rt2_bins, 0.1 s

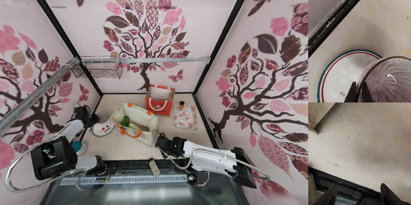R 96 -159 86, 21 4 -98, 41 -91 5, 69. L 335 430 103, 52 16 -84, 56 -81 19, 7. Camera -57 -59 799, 64 -2 -77, -3 -100 0

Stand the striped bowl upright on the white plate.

0 116 132 129 126 135 133 69 124 128 127 128 129 130 255
